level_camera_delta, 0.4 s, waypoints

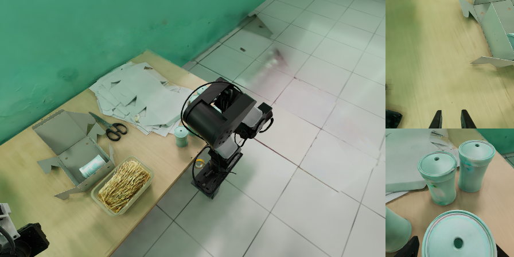R 88 661 497, -56 50 66, 78 4 63, 69. L -414 598 81, -34 75 56, 83 -4 55, 22. Camera 711, 0 83 55, 100 0 0

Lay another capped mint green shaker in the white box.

R498488498498501502431 L500500500500500500500
